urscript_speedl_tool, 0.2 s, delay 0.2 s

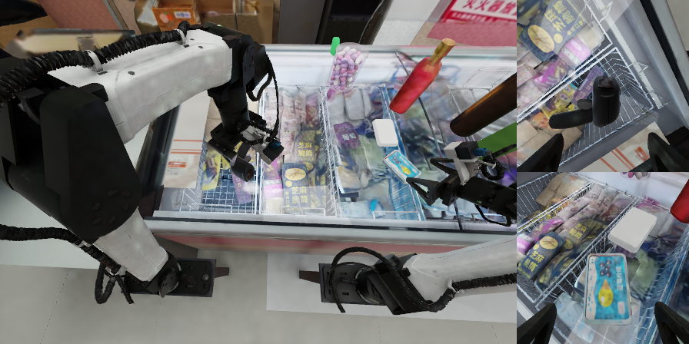R 432 505 236, -46 54 70, 83 -3 56, 93. L -49 439 265, 4 99 -13, -61 -8 -78, 78. Camera 545, -2 90 43, 100 2 0

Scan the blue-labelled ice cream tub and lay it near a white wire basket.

speedl(in_tool([0.002, 0.002, 0.001, 0.01, 0.01, 0.01]), a=5) # right
rq_move(0) # right
speedl(in_tool([0.000, 0.000, 0.000, 0.00, 0.00, 0.00]), a=5) # left
rq_move(44) # left
